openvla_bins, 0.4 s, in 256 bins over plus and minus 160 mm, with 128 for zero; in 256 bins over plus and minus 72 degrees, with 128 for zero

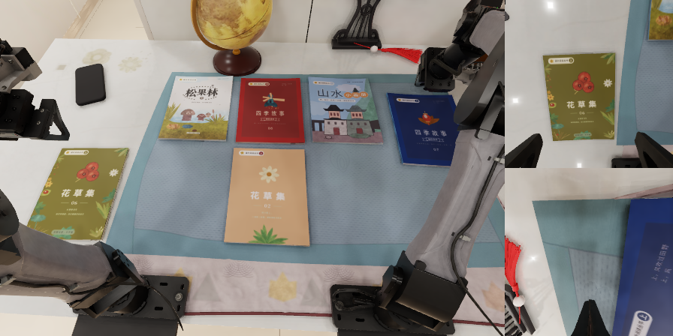R 450 -227 729, 6 9 99, -8 99 -9, 0. L -378 -61 478, 5 29 96, 100 2 -6, 92. Camera 545, -2 -51 -86

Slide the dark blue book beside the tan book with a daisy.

128 128 128 128 128 128 0 128 128 128 128 128 128 255
